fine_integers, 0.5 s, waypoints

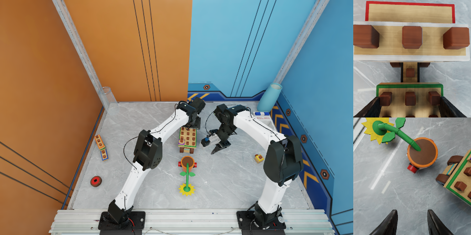R 282 -103 140, -21 43 -88, 86 51 4, 41. L 462 -7 104, 44 -3 -90, -11 -99 -1, 77. Camera -135 58 871, 65 1 -76, 0 -100 -1
28171,-10302,14028,-13287,-23542,-3931,4083,46242,-681,10439,30470,-1689,7043,7701

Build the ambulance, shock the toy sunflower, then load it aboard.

28170,-10301,14028,-13303,-23552,-3924,4077,47947,-1078,12077,29817,-989,8559,3580
